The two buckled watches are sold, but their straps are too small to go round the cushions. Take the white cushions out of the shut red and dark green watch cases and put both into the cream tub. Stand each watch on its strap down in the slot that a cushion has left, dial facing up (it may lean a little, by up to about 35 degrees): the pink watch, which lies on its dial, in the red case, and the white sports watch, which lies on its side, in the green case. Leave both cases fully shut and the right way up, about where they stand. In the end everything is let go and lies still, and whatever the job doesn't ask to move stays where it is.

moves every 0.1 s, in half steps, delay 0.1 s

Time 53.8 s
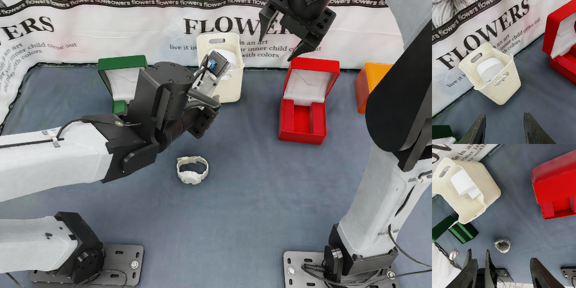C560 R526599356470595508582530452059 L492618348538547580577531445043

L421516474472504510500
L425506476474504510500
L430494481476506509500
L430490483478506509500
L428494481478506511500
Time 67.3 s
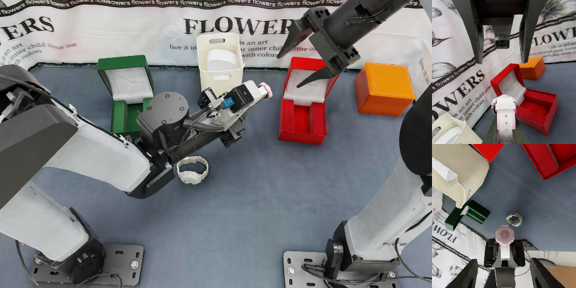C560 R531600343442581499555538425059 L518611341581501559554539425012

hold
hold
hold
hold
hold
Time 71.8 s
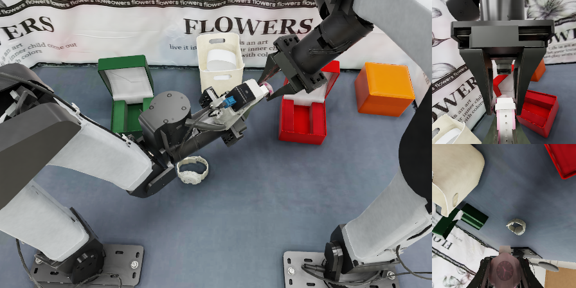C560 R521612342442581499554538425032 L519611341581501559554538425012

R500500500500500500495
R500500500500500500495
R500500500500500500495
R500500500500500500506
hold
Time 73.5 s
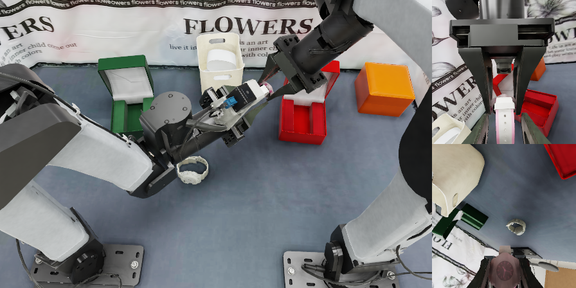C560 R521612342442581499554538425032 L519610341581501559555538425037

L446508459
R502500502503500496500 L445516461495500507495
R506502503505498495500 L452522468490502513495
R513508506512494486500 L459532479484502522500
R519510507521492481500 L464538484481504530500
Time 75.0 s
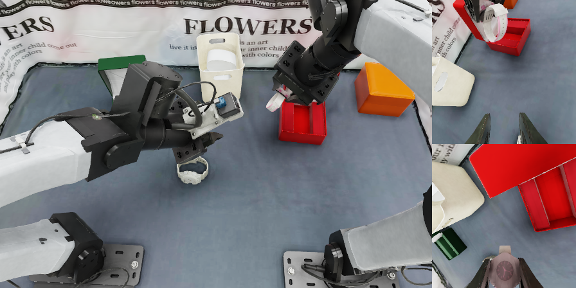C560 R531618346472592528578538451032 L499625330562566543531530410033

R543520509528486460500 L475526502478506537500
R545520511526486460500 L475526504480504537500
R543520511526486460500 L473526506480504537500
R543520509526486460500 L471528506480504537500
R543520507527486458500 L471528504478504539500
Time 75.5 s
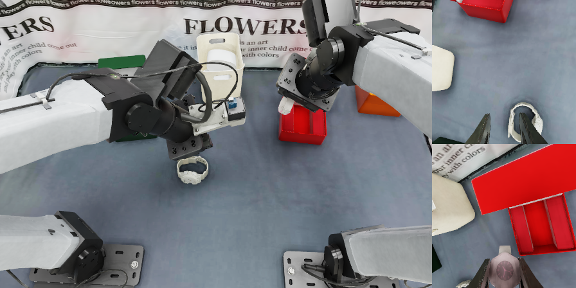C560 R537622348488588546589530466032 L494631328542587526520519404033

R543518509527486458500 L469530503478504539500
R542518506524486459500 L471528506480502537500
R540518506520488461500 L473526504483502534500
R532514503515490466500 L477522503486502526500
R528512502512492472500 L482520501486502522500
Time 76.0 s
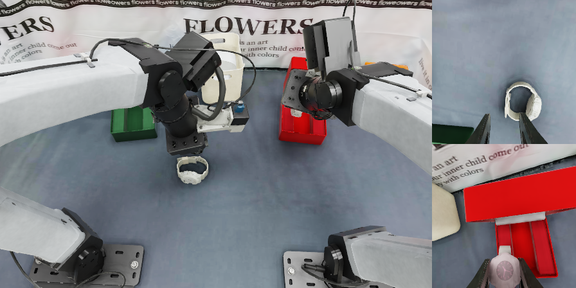C560 R543625350501579562596516478032 L488636327518598511514509401033

R526510502510494475500 L482518499486502522500
R524508504510494477500 L484518500487502520500
R522508503509494479500 L486518500489502519500
R520508503509496481500 L486516498489502517500
R520508501507496483500 L486516496487502516500
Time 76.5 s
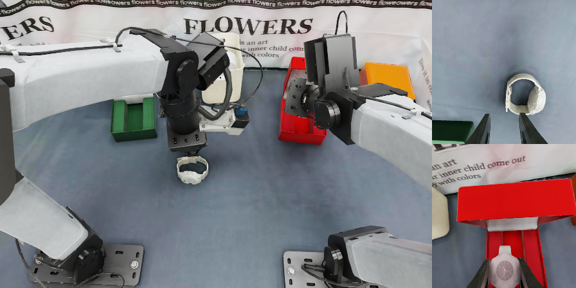C560 R545627351506572569598507484032 L485638328506600504513504401033

R518506501504498486500 L488512496490502513500
R514504500502500488500 L492510497493502507500
R512502502501502492500 L494506497
R512502502501502494500 L497506495
R510502502 L497506495
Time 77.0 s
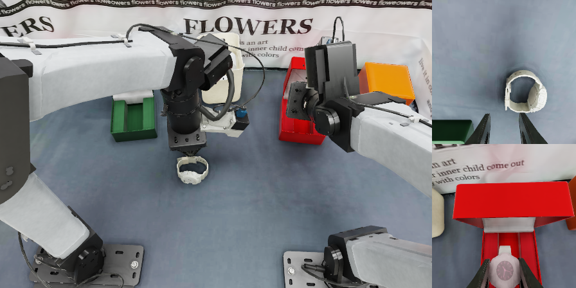C560 R547627351508570571599503486032 L484639328502600501513501401033

R508504499 L495506495
R506504499 L497506495
R504502501 L498504498
hold
hold
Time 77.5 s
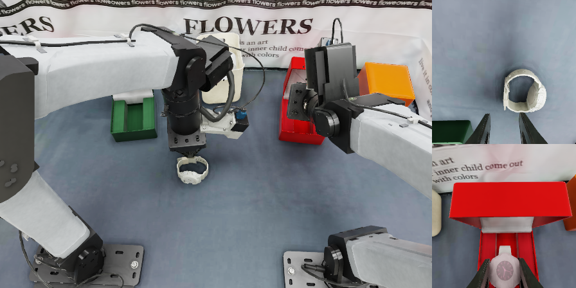C560 R547628351510570571599500486032 L484640327500600499512499401033

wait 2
R504510501 L500510500500502500500
R506518503 L500520498
R508538499 L499536496500506502500
R506552499494498499500 L497550491500508502500
R505548495492496499500 L490548484497506504500
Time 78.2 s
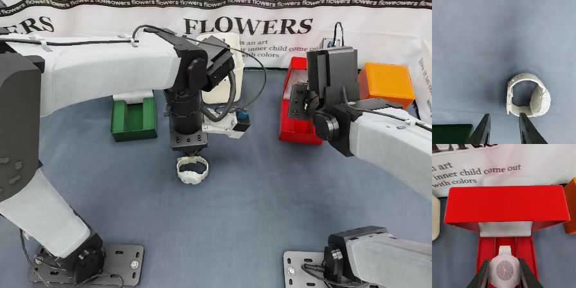C560 R548629352510567573599501485032 L485642329501600501511501401033

R501546494492496499500 L487544480495504505500
R496540497494496501500 L490538484
R495542495494496501500 L490540484495502503500
R495534493493496503500 L489534482495502503500
R495528493493496503500 L489528482
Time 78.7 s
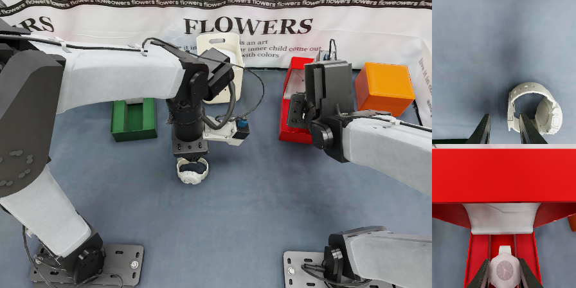C560 R549636352511568573599499486032 L485647328501600501509500400033

R494526497493498503500 L490524484
R494530497493498503500 L490526484
R495530495493498503500 L490526484
R495528493496498501500 L489524482
R495526495 L490520484
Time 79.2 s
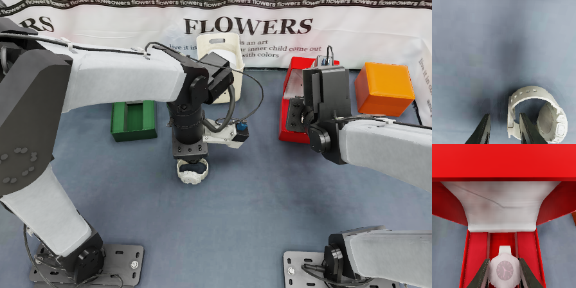C560 R549639352511568572599499486032 L485649328501600500509500400033

R495522495494498501500 L490518484
R495518495494498501500 L490516484
R495514495496498501500 L490516484
R495514495496498501500 L492512487
R495514495496498501514 L497506493498502502495
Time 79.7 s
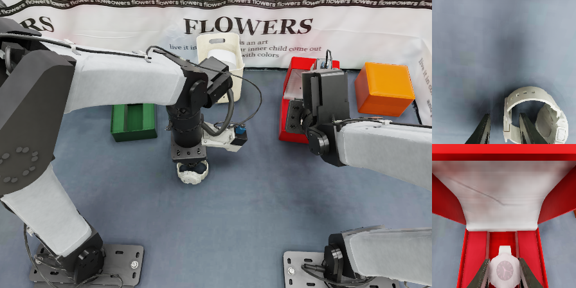C560 R549640352511568572599499486032 L484651327500600499508499400033

R495512495496498501509 L498502498500500500495
R496510497 L500502498500500500491
R496508497 L500502498500500500491
R496506497 L500500500500500500491
R496502499 L500500500500500500491
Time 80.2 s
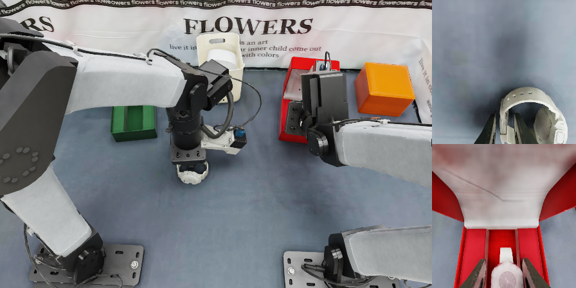C560 R549642352511569571599499486041 L484652326500600499508499400020

L500500500500500500491
L500500500500500500493
L500500500500500500495
L500500500500500500495
L500500500500500500495
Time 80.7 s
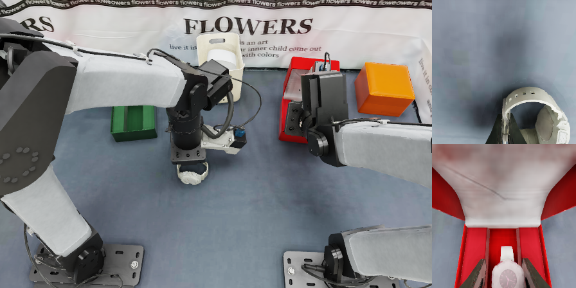C560 R549642352510570571599500486041 L484652326499600499508499400007

L500500500500500500495
L500500500500500500495
L500500500500500500506
R500498500500500502515
R500498500500500502515
R500498500500500500508
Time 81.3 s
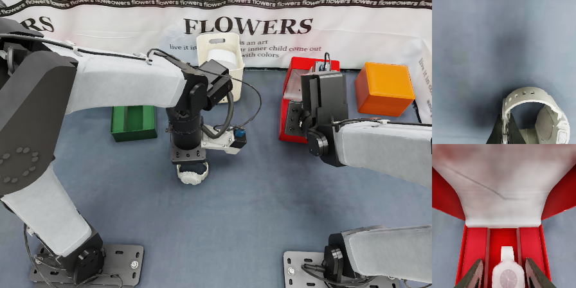C560 R549642352510570571599500487052 L484652326499600499508499400007

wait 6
R502496502
R502496502
R500496502
R500496502
R502496502
R502496502
R500496502
R500496502
R502496502
R502496502
R502496502
R500496502
R500496502
hold
R500498502
hold
hold
R500494502 L500484500
R500488502 L500470500
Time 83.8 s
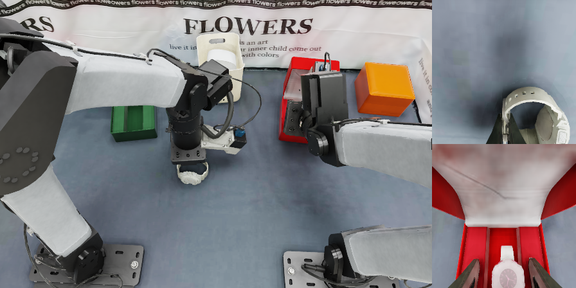C560 R549642351510570571599500486056 L484652326499600499508499400007

R500476502 L501452504501496496500
R500466500 L501436508500494490500
R498446500 L510428526502486476500
R498432500 L511430534501478466500
R484430500508498503508 L505436531496472461500
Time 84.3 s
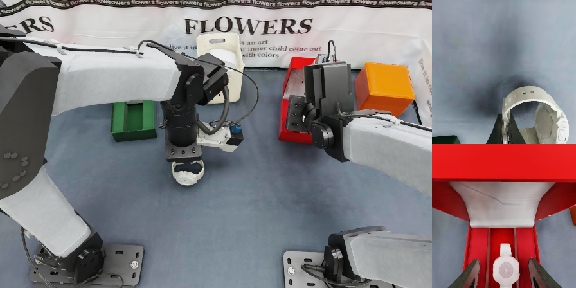C560 R549636350510571570599499486056 L481647325500600495511495401007

R472436496511498506508 L504436525492472458500
R448456484513498510500 L509436524492474458500
R433466477514498512500 L512436524492476458500
R437478478514500512500 L515440523496480463500
R441484475512504514500 L515442523498480463500
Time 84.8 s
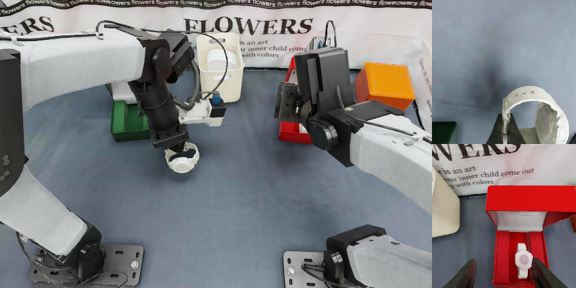C560 R539623349504564576599505491063 L478641328519598489528484406006

R440488471512504514500 L513440522498480463500
R434490466514504514500 L509440524498480463500
R464500474509508509500 L513446520500486472500
R465502476509508509500 L513446520502486472500
R456500473511508510500 L511442522501484470500
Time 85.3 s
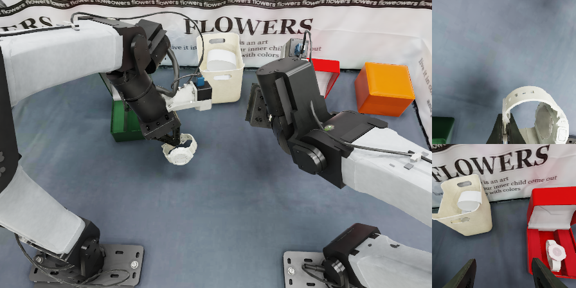C560 R525617344496556583599515495063 L478637329534593486536474411006

R438494468514504512500 L504438525499478467500
R438490468514506512500 L504436527499478465500
R440490471515506510500 L506436525499478465500
R437488474517508511500 L506434525500478464500
R435478478518508513500 L506434525500478464500
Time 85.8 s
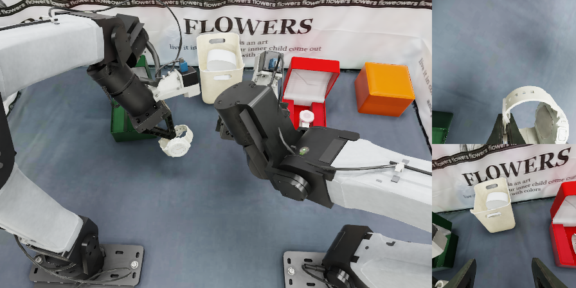C560 R510613337489547588597523500063 L476633331548587486543463418006

R435474478520508513500 L506432527500476464500
R435474478520506513500 L506432527499476465500
R433478477518506513500 L504432527499476465500
R433478477519506511500 L504432527499476465500
R431478475519506511500 L502430527499476465500
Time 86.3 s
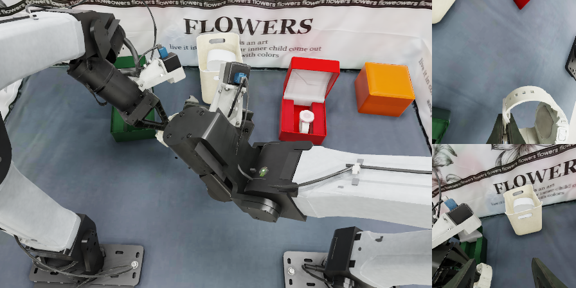C560 R494606332483533593594534505063 L474628333562577489548451427006

R458490483513506506500 L505438523502482472500
R460492484512506504500 L504438525502482472500
R456492483514504504500 L502438525503480470500
R446490480514502504500 L498436526503478470500
R462498484510502500500 L501440522502482474500
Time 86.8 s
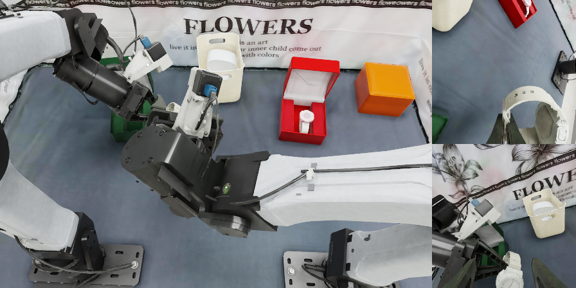C560 R482601328481521596590543508063 L473624335573568493549442435006

R470502487509502495500 L499438522500480472500
R471502490507502495500 L496436524499478469500
R473506490507500493500 L496434524499476469500
R481510493505500493500 L499436522501478470500
R491514495502500490500 L499440520500480472500
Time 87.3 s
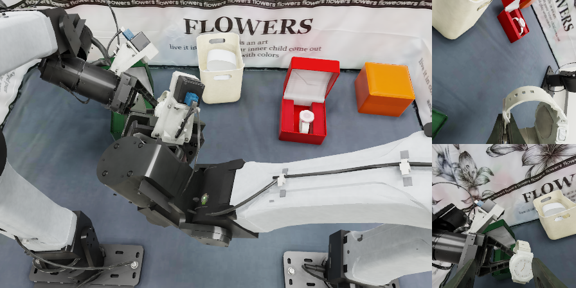C560 R476598325481515597588546510063 L472620337581559499549433444006

R492516497500500490500 L497442518500480474500
R492516497499498492500 L498444516500482474500
R493518495501498492500 L498448514502484476500
R493520495499498492500 L496450512501484478500
R495518495499498492500 L499456508501488482500
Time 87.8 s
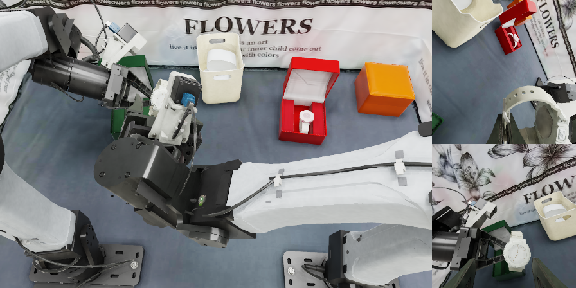C560 R475598325481515597588545511063 L471616339586551505546426451006

R498514498499500494500 L499462506502492484500
R500508500 L499468504504494488500
R500506500 L499470504506494489500
L499470504505494491500
L500472502503494490500
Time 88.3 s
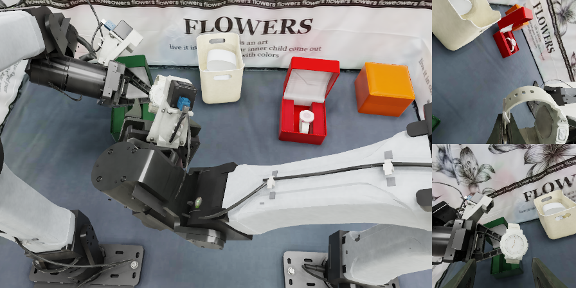C560 R475599325481515597590543511063 L471614340588548507545424453006

L500476502503496492500
L500484502501498494500
L500492502
L500496502
hold
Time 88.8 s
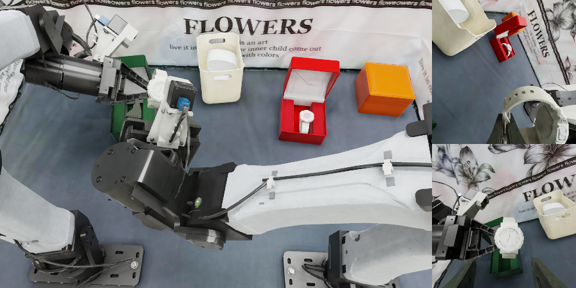C560 R475600325481516597590543511063 L471611340589544510543423453006

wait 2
R502500514
R501502531
R498502538
R498506542
R493506535498494498500
